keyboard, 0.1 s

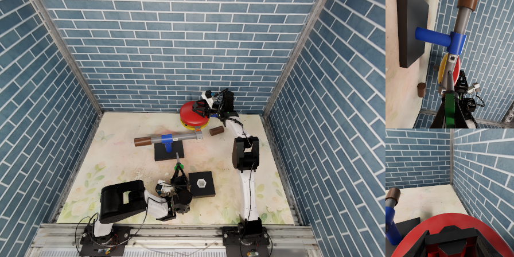R 28 677 701, -97 8 24, 24 -3 97, 54. L -53 770 369, -14 2 99, -25 -97 -2, 9. Camera 899, 1 78 63, 100 -2 0

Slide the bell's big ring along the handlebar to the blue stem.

R> a3 e1 x11 L> x9
